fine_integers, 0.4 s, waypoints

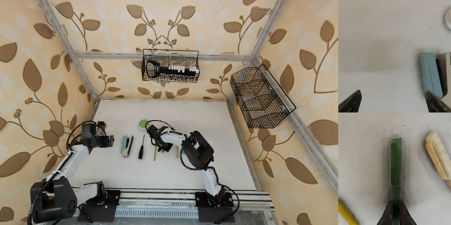R 306 -37 14, 23 -13 -96, -54 -84 -1, 10. L 296 339 111, 56 0 -83, -1 -100 0, 92. Camera -122 -59 902, 63 0 -77, 2 -100 1
30576,-3662,1409,29307,-8549,3957,1049,29601,33876,11135,-30032,95,-9182,9167

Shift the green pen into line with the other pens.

30227,-4728,5249,29383,-7643,3593,0,29640,33817,11204,-30030,157,-9171,9280
